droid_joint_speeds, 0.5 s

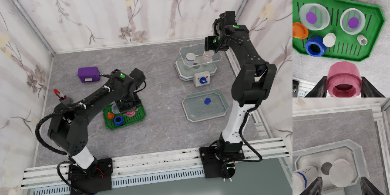R joints -4 117 108 -49 -1 0, 516 -361 176, 52 -5 -85, -10 -99 0, 62. L joints -43 100 79 -70 1 -61, 232 101 112, -2 1 -100, 34 -94 -2, 49. Camera -108 42 872, 46 -3 -89, -11 -99 -2

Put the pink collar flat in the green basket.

[0.00, 0.00, 0.00, 0.00, 0.00, 0.00, 0.36, 0.00, 0.06, -0.14, 0.16, -0.01, 0.00, 0.60]
